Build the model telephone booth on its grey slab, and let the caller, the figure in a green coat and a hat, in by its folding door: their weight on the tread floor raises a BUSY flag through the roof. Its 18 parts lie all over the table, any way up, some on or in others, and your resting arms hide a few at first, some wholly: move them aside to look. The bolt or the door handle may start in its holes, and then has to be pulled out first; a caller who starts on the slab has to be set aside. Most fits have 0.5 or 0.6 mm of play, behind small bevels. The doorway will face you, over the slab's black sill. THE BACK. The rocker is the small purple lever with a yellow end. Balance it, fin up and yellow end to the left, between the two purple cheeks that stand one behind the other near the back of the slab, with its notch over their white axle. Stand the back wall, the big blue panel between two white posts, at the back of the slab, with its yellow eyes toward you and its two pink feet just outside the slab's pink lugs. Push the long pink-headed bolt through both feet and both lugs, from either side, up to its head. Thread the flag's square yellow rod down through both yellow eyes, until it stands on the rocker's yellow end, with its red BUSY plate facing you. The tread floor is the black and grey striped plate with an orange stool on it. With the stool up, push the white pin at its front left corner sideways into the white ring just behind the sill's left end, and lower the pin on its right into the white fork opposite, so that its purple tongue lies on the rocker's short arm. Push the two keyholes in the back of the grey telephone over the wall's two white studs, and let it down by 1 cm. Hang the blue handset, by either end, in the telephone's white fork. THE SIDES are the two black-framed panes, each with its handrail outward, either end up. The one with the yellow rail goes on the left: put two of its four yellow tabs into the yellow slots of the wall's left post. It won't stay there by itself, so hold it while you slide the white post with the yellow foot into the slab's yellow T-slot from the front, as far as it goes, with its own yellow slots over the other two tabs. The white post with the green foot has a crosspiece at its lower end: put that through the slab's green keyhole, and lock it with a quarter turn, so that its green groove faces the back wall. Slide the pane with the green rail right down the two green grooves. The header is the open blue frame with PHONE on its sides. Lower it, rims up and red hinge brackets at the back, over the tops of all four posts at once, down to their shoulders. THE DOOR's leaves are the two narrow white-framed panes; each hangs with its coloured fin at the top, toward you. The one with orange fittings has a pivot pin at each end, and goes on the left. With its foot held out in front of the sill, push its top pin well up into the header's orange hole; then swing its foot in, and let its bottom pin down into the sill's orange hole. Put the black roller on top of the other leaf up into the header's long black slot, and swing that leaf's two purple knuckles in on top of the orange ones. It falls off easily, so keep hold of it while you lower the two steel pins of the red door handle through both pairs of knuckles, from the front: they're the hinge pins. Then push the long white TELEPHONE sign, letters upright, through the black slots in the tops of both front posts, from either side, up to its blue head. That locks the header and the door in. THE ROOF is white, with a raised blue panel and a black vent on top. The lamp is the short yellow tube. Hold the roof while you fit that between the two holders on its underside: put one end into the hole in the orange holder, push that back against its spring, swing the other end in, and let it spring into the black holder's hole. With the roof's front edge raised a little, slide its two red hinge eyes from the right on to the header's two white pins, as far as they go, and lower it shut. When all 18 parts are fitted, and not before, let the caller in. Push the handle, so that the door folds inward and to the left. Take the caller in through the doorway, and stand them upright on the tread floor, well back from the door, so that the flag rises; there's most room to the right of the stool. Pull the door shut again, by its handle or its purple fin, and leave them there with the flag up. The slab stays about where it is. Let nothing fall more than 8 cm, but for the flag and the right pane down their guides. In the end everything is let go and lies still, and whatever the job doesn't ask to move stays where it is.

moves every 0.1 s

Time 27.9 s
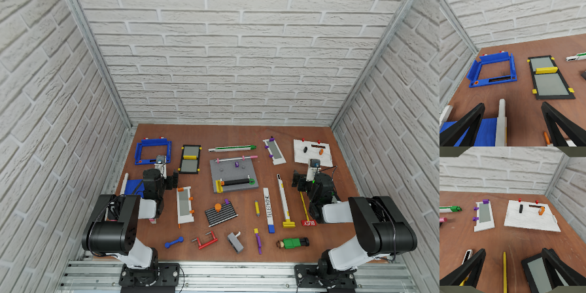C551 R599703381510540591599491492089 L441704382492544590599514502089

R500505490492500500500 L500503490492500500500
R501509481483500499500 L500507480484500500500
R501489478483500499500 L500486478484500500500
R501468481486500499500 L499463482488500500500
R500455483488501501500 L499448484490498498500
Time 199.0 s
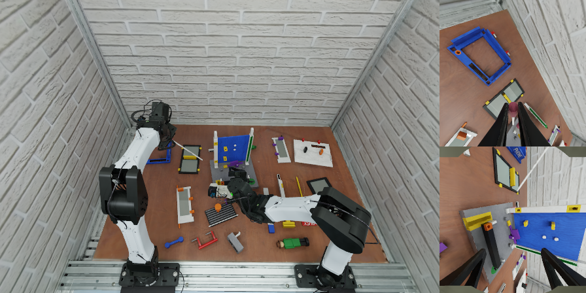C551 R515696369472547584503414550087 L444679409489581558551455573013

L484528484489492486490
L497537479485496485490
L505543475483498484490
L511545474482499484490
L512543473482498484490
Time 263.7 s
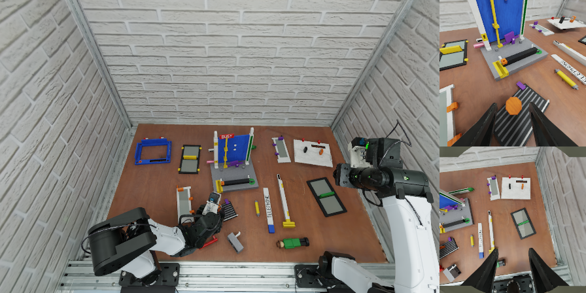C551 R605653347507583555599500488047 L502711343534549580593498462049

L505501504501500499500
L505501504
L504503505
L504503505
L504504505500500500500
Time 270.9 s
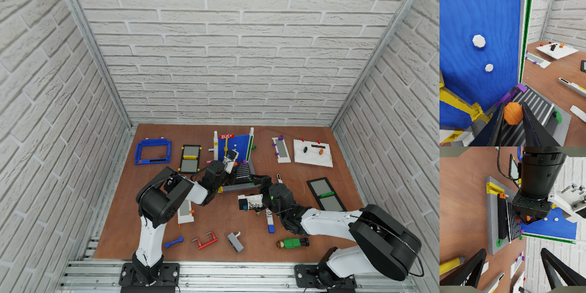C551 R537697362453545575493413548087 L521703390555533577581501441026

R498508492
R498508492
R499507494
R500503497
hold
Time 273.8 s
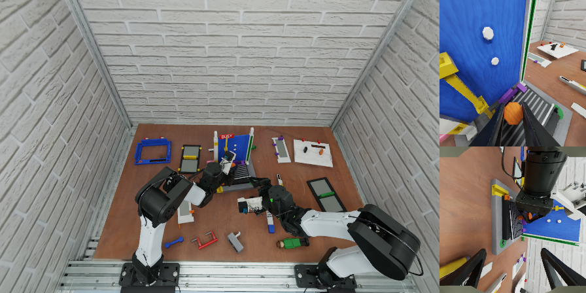C551 R536699360452546574491413549087 L519704390555532577581500441026

L495497500
L500500500500500500490
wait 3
L503499501
L505499501
L508499502
L511499502
L510499502
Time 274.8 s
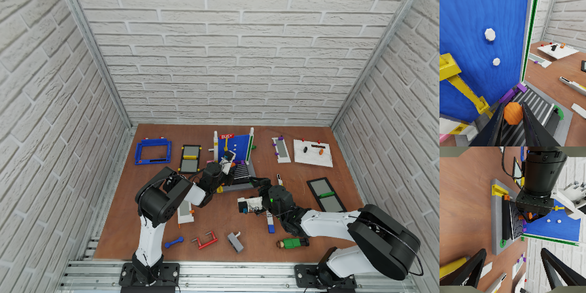C551 R536699360452546574491413549087 L519703390555532577582500442026

L507498503500500501490
L506499502
L505499501
L506498501
L507497500
L507498500
L507498500
L507498500
L508498499
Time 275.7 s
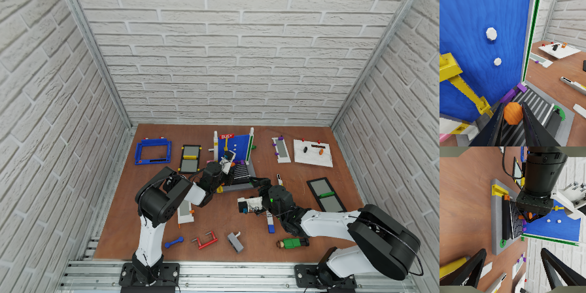C551 R536699360452546574491413549087 L519703390554532578582500443026

L507497500
L505498501
L504498500
L503500500
L501501499
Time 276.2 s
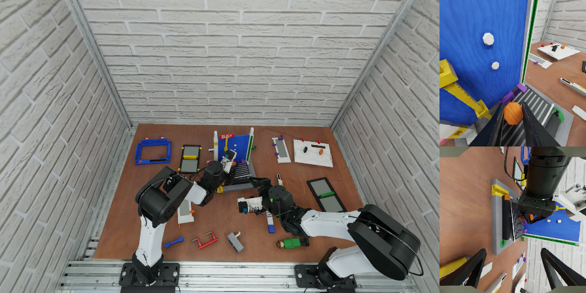C551 R536699360452547574491413549087 L520703391555532577582500442026

L501501500
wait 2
L499501499
L499502498
L498502498
L498501498
L498501499
L498501498
L498501498
L498501499
L498502498
L498501498
L498501499
hold
L500498501
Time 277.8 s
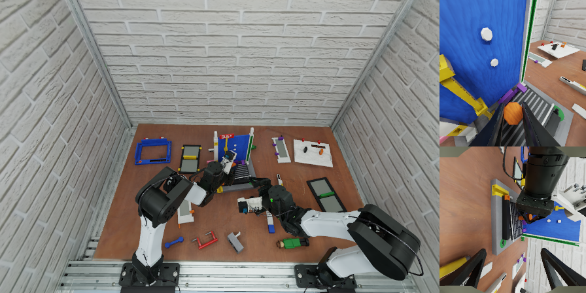C551 R536699360452547574491413549087 L519703390555533577581501442026

L500498500
L500498500
hold
L500498501
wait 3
L500499500501500500490
L499499501
L498499500
hold
hold
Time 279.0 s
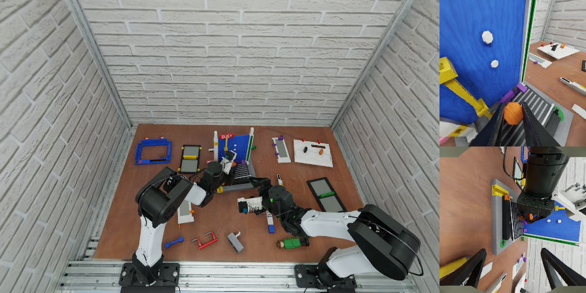C551 R536699360452547574491413549087 L519703390555532577581501442026

hold
L499500500
L498500500
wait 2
L498499500
L498498500
L498498500
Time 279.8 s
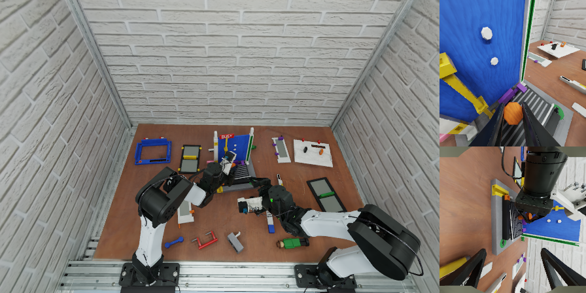C551 R536699360452547574491413549087 L519704389555532577581501442026

L498498501
L498498501
L497498501
L497498500
L496498500
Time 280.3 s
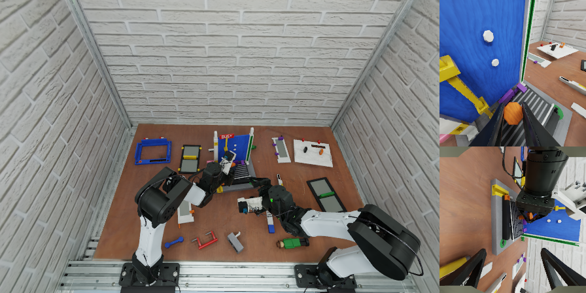C551 R536699360452547574491413549087 L519703390555531577581501441026

L496500500
L497501500
L500500500500500500490
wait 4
L499500500
L498500500
hold
L498500500
L497500500
L497500500
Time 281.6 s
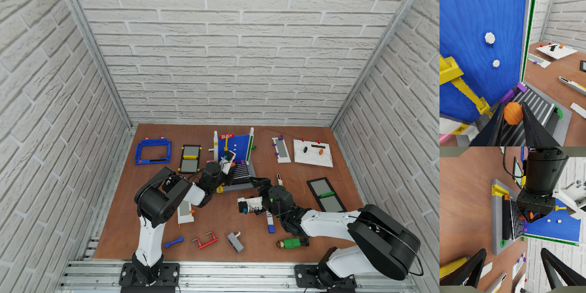C551 R536699360452547574491413549087 L519703389556531577581501441026

L497500500
L500500500
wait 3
L502501501
L504501501
L507501502
L509501502
L509502504499499501490
L510502505
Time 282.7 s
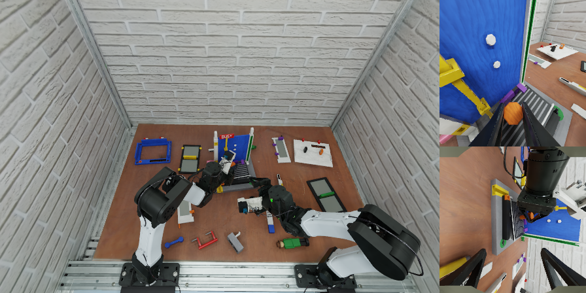C551 R536699360452547574491413549087 L519702390555531577581501442026

L508503503
L506505501
L503507500
L502507500
L502507500
L503507499
L504507498
L504507498
L503507499
L502506500
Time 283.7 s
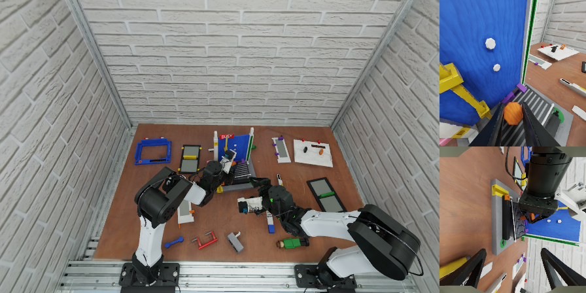C551 R536699360452547574491413549087 L519702390555531578581501442026

L503505500
L503504500
L503503501
L502503501
L501503500
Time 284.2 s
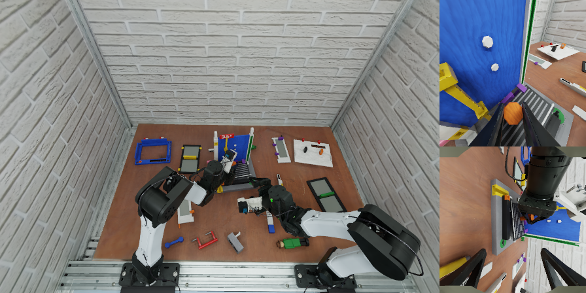C551 R536699360452547574491413549087 L520702391555532577581501442026

L500502500
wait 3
L499501499
L498501498
L498501498
L498501498
L498501498
L498501498
L498501498
L498501498
hold
hold
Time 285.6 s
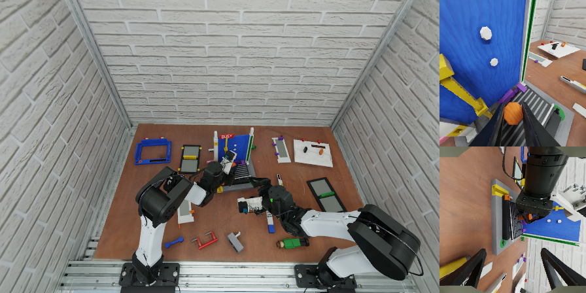C551 R536699360452547574491413549087 L519704390555533577581501442026

L500498500
L500497501
L500497501
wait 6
L499498500500499499490
L499498500
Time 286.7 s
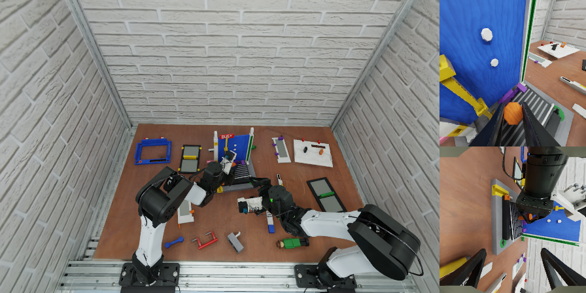C551 R536699360452547574491413549087 L519703390555532577581501442026

L498498500
L498498500
L498498500
L499498499
L499497499
L499498499
L498497500
L499496500
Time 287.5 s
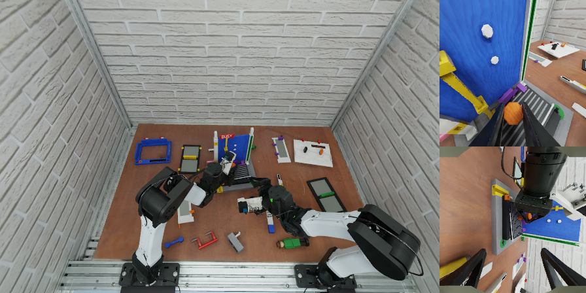C551 R536699360452547574491413549087 L519704390555532577581500442026

L499496500
L499496500
L499496500
L498496500
L497496500
L497497499
L497497500
L497498500
L497499500
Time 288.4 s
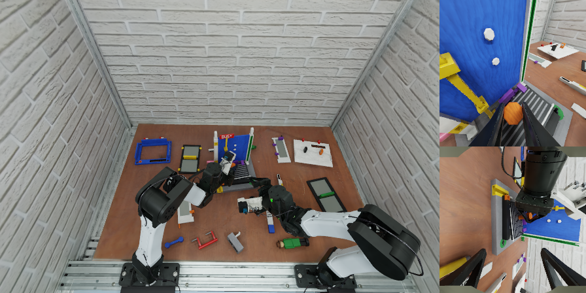C551 R536699360452547574491413549087 L519703389555531577581500442026

L497499500
L497499500
L497501500
L498502500
L498503500
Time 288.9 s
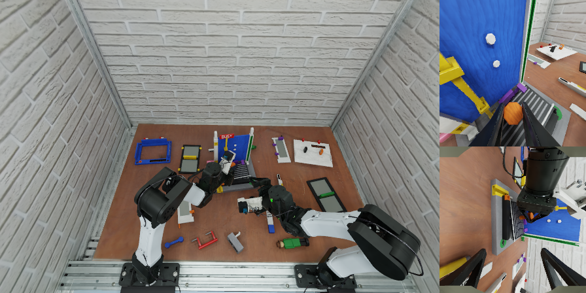C551 R536699360452547574491413549087 L519702389556531577581500441026

L498503500
L498503500
L498503500
L498502500
L500500500500500500490
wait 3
L502500500
L505501501
L508501501500500501490
L510501501
L512502501499500501490
L513502503
L511502503
L509501502
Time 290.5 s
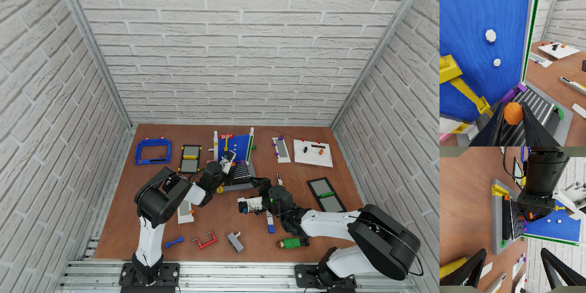C551 R536699360452547574491413549087 L519703390554533577582500442026

L508500501
L507500501
L507500501
L508500500
L509500500
L509500500
L507500501
L507500501
L506500501
L503502501
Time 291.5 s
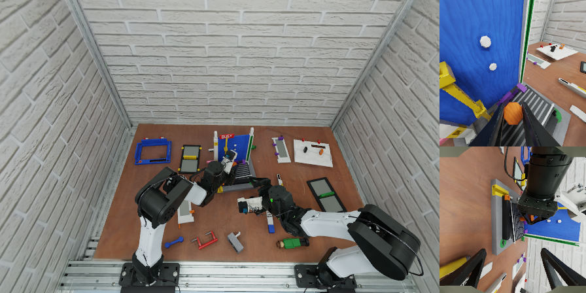C551 R536699360452547574491413549087 L520702390555532577581500442026

L501503501
L500503501
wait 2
L500497501
L500498500
L500498500
L500498500
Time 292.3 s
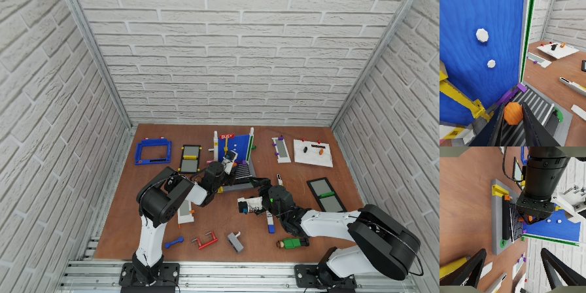C551 R536699360452547574491413549087 L521703390555532577581500442026

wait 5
L499499500500501501490
L498499501
L498499501
L498499500
L498499499
L498499499
L498499499
L497499499
L497499499
L497499499
L498499499
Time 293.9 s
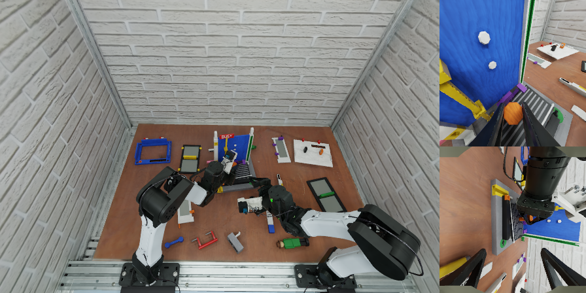C551 R536699360452547574491413549087 L520703390555532577581501442026

L498500498
L499499498
L499499498
L499498499
hold
